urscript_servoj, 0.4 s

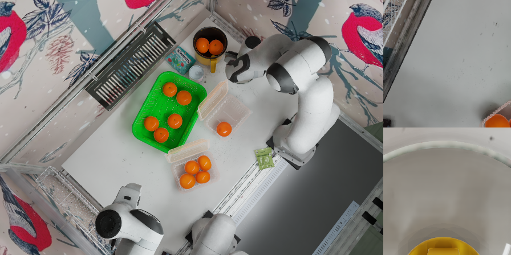R joints -2 24 -11 -146 26 169 74, 410 -441 29, 0 0 -100, -92 -40 0, 39. L joints 12 -46 4 -143 2 97 34, 299 396 452, 1 -1 -100, 42 -91 1, 0. Camera 211 190 1523, 12 -14 -98, -74 -67 1
servoj([-0.0348, 0.4275, -0.1937, -2.5529, 0.4478, 2.9560, 1.2886]) # right
rq_move(126) # right
servoj([0.2060, -0.7985, 0.0648, -2.4913, 0.0419, 1.6979, 0.5982]) # left
rq_move(255) # left

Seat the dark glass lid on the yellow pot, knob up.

servoj([-0.0359, 0.4275, -0.1909, -2.5526, 0.4502, 2.9565, 1.2872]) # right
rq_move(148) # right
